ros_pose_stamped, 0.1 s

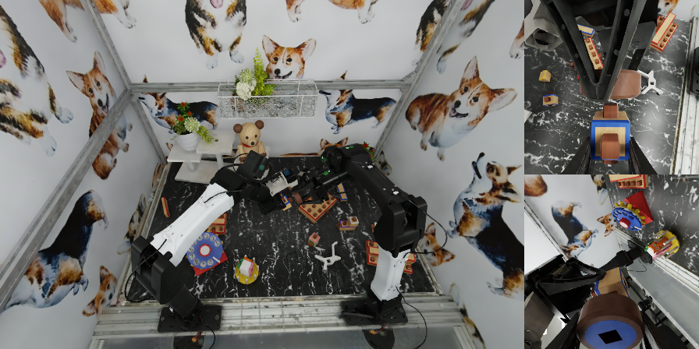R 295 -56 279, -29 89 -35, -29 -43 -86, 51. L 279 0 270, 18 -65 -74, -95 -31 4, 31. Camera -130 71 884, 65 -2 -76, -3 -100 0
right_pose: {position: {x: 0.2950, y: -0.0561, z: 0.2788}, orientation: {x: -0.819, y: 0.040, z: 0.205, w: 0.534}}
right_gripper: {position: 0.0515}
left_pose: {position: {x: 0.2791, y: -0.0005, z: 0.2703}, orientation: {x: 0.758, y: -0.543, z: 0.279, w: 0.228}}
left_gripper: {position: 0.0308}

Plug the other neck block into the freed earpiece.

right_pose: {position: {x: 0.2938, y: -0.0524, z: 0.2744}, orientation: {x: -0.817, y: 0.041, z: 0.207, w: 0.536}}
right_gripper: {position: 0.0090}
left_pose: {position: {x: 0.2781, y: 0.0005, z: 0.2735}, orientation: {x: 0.757, y: -0.543, z: 0.282, w: 0.228}}
left_gripper: {position: 0.0000}
